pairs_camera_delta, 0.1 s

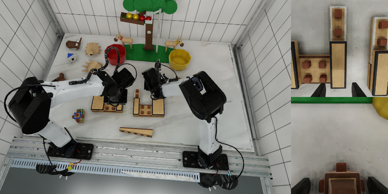R 59 -85 989, 5 -28 96, 100 7 -3, 78. L -132 15 864, 1 23 97, 100 2 -1, 37. Camera 847, 1 -48 -88

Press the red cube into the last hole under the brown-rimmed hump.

R: position x=+1 y=+1 z=+1 rotation rx=-0.4 ry=-0.1 rz=+0.0 grip=+1 | L: grip=-1
